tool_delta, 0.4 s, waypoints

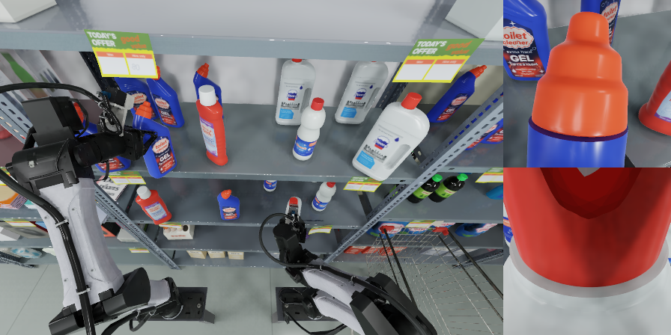R 175 735 347, 25 37 89, 97 -14 -22, 44. L -263 362 400, 34 43 83, 93 -5 -35, 38. Camera 898, 2 78 63, 100 -2 0

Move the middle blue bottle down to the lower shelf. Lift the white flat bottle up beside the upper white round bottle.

R552524425501514508456 L457526467505504500462
